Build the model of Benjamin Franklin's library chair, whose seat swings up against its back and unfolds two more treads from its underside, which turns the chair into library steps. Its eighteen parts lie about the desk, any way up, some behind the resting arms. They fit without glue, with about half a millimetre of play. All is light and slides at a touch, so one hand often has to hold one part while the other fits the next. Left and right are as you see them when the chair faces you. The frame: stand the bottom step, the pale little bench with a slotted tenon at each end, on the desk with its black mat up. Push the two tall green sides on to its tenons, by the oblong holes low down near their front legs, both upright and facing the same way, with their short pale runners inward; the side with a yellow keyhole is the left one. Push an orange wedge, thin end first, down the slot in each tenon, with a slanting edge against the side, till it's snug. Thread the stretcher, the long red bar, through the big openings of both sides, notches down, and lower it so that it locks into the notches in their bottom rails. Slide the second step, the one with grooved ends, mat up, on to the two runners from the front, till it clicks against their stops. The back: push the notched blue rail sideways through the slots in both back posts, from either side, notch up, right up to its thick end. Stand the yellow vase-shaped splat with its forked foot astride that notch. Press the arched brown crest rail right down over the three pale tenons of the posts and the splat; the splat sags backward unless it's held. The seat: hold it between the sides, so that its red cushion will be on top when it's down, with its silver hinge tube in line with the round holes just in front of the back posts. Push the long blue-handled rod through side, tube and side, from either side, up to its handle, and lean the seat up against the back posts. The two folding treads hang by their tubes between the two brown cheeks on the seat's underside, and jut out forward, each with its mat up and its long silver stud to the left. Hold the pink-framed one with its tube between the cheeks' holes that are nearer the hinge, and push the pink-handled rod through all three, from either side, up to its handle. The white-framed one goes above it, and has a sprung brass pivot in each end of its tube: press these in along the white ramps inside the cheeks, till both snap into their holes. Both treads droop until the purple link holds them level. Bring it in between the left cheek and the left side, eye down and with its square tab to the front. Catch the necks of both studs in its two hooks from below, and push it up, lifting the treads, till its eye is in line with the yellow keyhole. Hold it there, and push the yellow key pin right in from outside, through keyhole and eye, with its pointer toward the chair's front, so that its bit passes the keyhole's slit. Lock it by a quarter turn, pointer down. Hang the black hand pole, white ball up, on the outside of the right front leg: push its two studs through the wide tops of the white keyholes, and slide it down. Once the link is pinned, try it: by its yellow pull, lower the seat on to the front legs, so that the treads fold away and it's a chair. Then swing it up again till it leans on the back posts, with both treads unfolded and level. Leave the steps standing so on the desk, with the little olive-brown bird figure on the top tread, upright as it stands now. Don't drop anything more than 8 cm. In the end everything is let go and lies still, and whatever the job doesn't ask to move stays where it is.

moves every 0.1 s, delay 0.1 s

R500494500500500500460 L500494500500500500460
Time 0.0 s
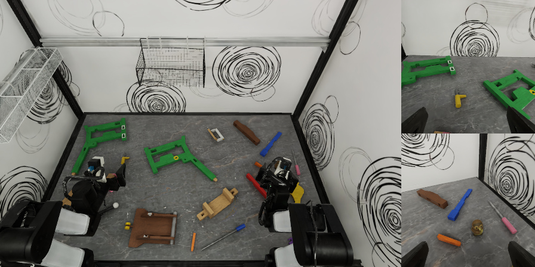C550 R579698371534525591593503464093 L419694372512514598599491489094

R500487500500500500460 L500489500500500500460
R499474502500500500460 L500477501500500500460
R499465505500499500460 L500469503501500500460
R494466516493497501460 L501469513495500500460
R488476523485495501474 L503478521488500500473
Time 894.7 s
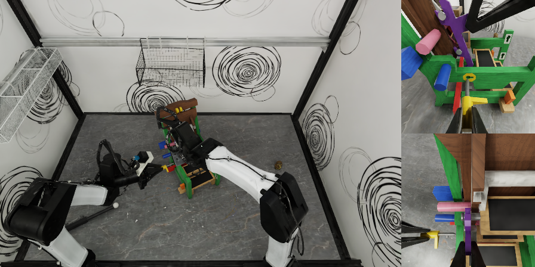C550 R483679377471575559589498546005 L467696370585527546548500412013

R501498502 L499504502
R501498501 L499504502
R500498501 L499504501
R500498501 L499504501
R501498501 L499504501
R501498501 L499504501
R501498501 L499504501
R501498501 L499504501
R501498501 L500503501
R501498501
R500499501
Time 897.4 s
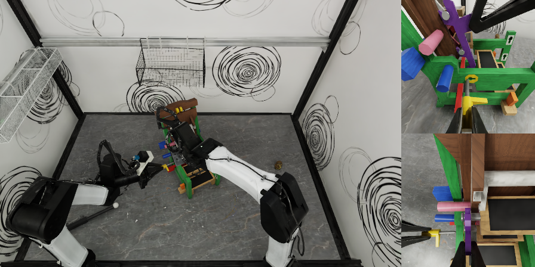C550 R484679377471575560589498546005 L467696371584526547549500413013

L501501496
L501501497
L501501497
L501501497
L501500497
L501500497
L500500497
L500501497
L500501497
L501501497
L500501497
L500501498
L500501498
L500501497
L500501497
L500501498
L500501498
L500501498
L500501497
L501501497
L502501496
L502501496499502500490
L503502496
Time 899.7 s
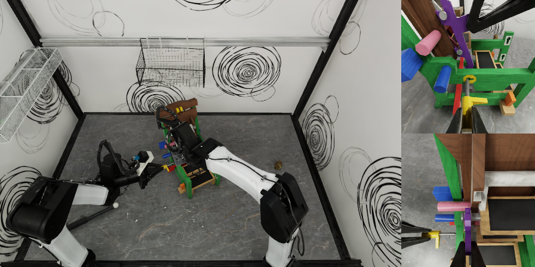C550 R484679377471575560589498546005 L468696370585525546547500412013

L503502498
L503502499
L503502500
L503500502500500501490
L503500503
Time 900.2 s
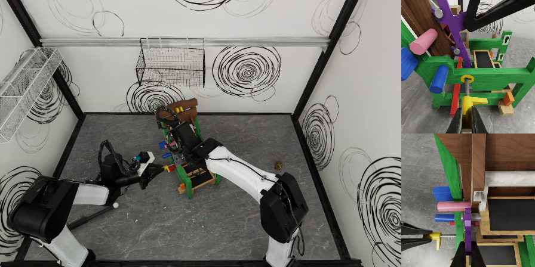C550 R484679377471575560589498546005 L468697370586526545546499411013

L504500503
L503501504
L503501504
L500500500500500500490
L500500500
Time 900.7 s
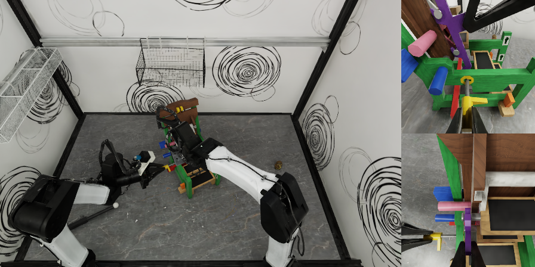C550 R484679377472575560589497545005 L469696370586525545546500411013

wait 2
R499501500 L500500500
R499502500 L499501501500499500490
R499502499 L499500502
R498503499 L499500503500498501490
R498503499 L499500502
R499503499 L499500502
R499503500 L499500503
R499503499 L500500503
R499503499 L500500503
R499503499 L501500504
R499503499 L501500504
R499503499 L502500504
R499503499 L502500504499499502490
R499502500 L502500504
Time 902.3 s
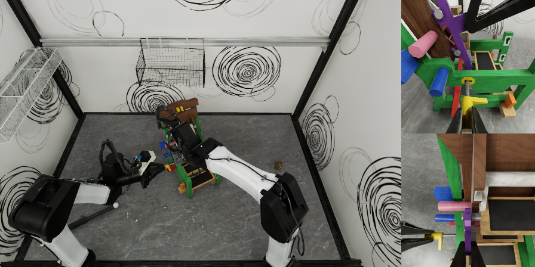C550 R484679377472575560589497545005 L469696371585526545547500412013

R499503500 L502500503
R499503500 L502501503
R499502500 L502501503
R499502500 L502501503
R500503500 L501501503
